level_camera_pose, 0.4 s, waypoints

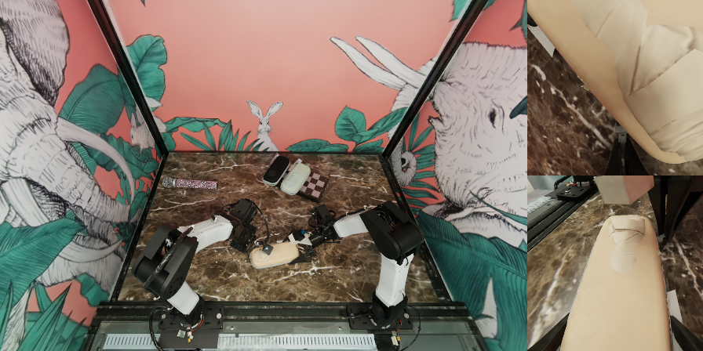R 110 877 341, -86 43 -29, -30 3 95, 79. L -30 874 369, 33 94 11, -47 26 -84, 4. Camera 894, 1 78 63, 100 -2 0
R528719335414543471470503595079 L492718342533594511453526416004

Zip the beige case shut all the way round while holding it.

R529720336416546473471502596039 L485718338528594519499520402000
